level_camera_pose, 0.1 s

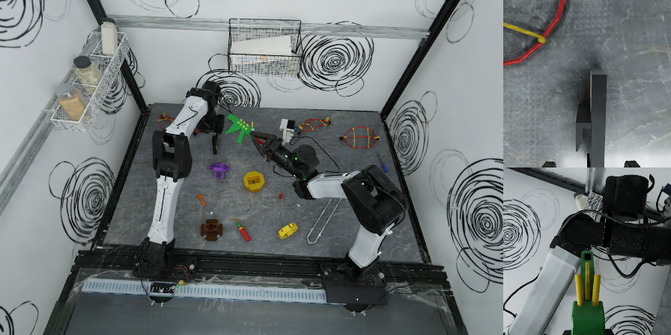R 15 660 556, -79 -20 58, 3 93 36, 18. L -147 843 729, 1 97 24, 100 0 -6, 42. Camera 930, 1 84 55, 100 -1 0
R504665389421480558503593536018 L463711432501597524600500494042

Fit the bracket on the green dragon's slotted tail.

R504665389421480558503593536000 L463716432501598518600501493043
